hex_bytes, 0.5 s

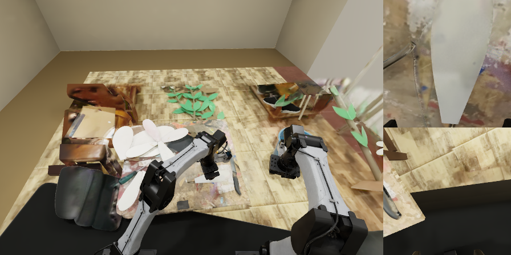R 347 659 330, 4 99 11, 95 -1 -31, 44. L 76 768 403, 8 100 3, 30 1 -95, 88. Camera 838, 0 75 66, 100 0 0

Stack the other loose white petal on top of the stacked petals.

80080080080080080087A8D17F781580E81D87A0ED
